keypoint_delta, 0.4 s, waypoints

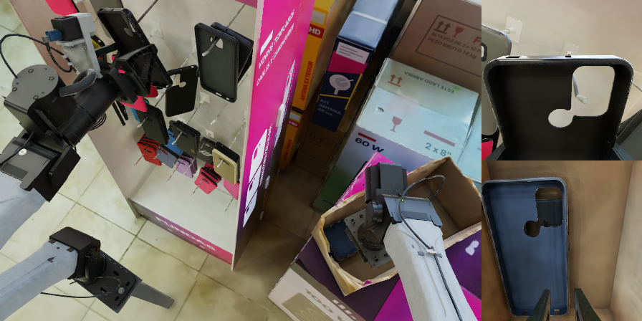R 256 749 171, 12 99 6, 42 0 -91, 23. L -177 463 432, 48 1 88, 82 -37 -44, 75. Camera 809, 0 90 44, 100 0 0

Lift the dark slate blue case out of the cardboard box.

R493513496498502489496500498 L502506504489509507512499494
